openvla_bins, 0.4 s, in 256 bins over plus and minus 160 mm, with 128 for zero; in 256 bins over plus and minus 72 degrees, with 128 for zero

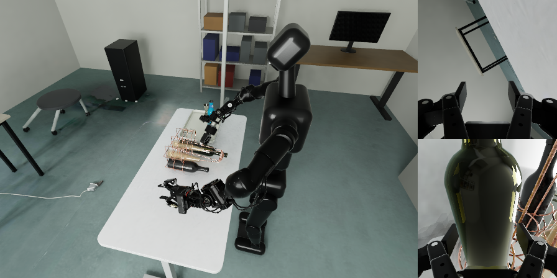R -54 62 1448, -49 87 -2, -18 -12 -98, 80. L -233 255 1073, -89 1 46, 9 98 16, 57. Camera 1020, 0 -77 -64

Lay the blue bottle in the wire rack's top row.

151 82 129 121 137 134 255 128 128 128 128 128 128 165
